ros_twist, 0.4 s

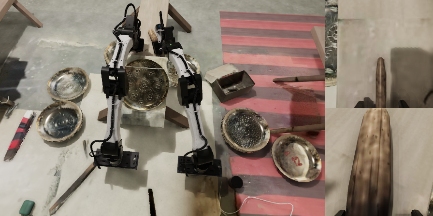R 643 53 275, 70 37 -62, 46 -89 0, 59. L 600 174 283, 51 -4 -86, -4 -100 2, 32. Camera -194 -21 1106, 46 2 -89, 8 -100 2

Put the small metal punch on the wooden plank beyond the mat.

right_twist: {linear: {x: 0.003, y: 0.000, z: 0.034}, angular: {x: 0.03, y: -0.05, z: -0.03}}
right_gripper: {position: 0.060}
left_twist: {linear: {x: -0.006, y: 0.004, z: 0.029}, angular: {x: 0.00, y: -0.03, z: 0.00}}
left_gripper: {position: 0.032}
